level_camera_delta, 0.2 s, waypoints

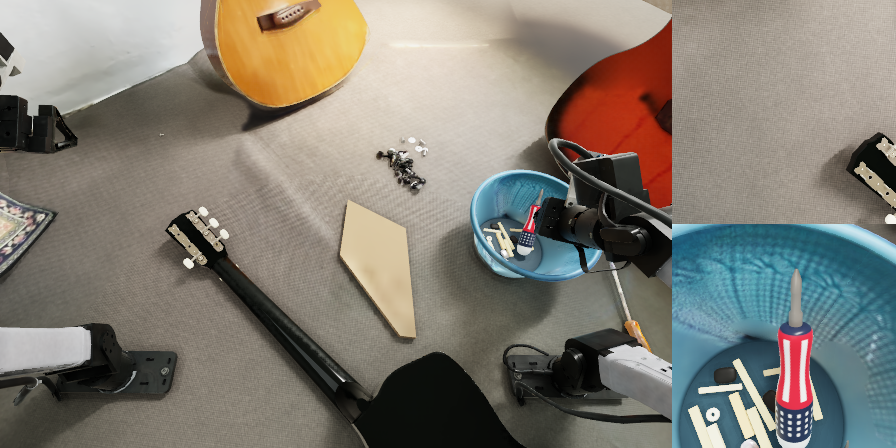R 390 570 332, 14 81 57, 96 2 -27, 40. L -438 395 365, -1 88 48, 100 2 -2, 92. Camera 707, 0 87 49, 100 0 0

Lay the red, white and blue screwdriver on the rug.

R507535513495501499501 L500500500
